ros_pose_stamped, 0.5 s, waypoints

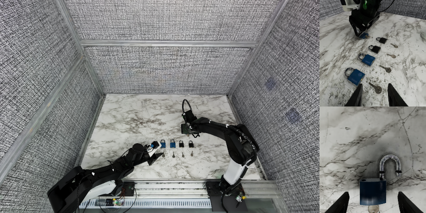R 361 -144 37, 40 -1 -92, 0 -100 1, 71. L 186 63 93, 45 -80 -41, -87 -49 1, 37. Camera -119 68 887, 64 -1 -77, 0 -100 1
right_pose: {position: {x: 0.3615, y: -0.1437, z: 0.0366}, orientation: {x: 0.979, y: 0.001, z: 0.202, w: 0.003}}
right_gripper: {position: 0.0705}
left_pose: {position: {x: 0.1864, y: 0.0629, z: 0.0933}, orientation: {x: 0.725, y: -0.422, z: 0.469, w: 0.277}}
left_gripper: {position: 0.0373}

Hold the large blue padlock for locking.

right_pose: {position: {x: 0.3616, y: -0.1434, z: 0.0112}, orientation: {x: 0.979, y: 0.003, z: 0.205, w: 0.001}}
right_gripper: {position: 0.0708}
left_pose: {position: {x: 0.1876, y: 0.0621, z: 0.0961}, orientation: {x: 0.723, y: -0.421, z: 0.472, w: 0.278}}
left_gripper: {position: 0.0378}
